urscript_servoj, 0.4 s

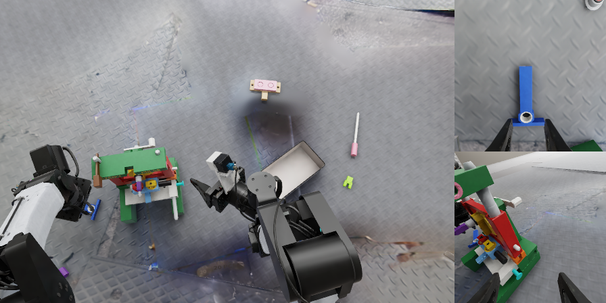R joints -2 117 26 71 -38 -1, 395 -72 149, 76 59 -27, 56 -81 -19, 63. L joints 8 130 85 -34 -12 -53, 440 266 65, 15 23 -96, 88 -47 2, 36. Camera 165 -64 875, 34 -10 -93, -29 -96 0
servoj([-0.0301, 2.0398, 0.4570, 1.2344, -0.6602, -0.0246]) # right
rq_move(85) # right
servoj([0.1398, 2.2691, 1.4836, -0.5978, -0.2069, -0.9277]) # left
rq_move(158) # left

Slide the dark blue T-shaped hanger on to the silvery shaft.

rq_move(86) # right
servoj([0.1415, 2.2733, 1.4873, -0.6154, -0.2060, -0.9259]) # left
rq_move(156) # left
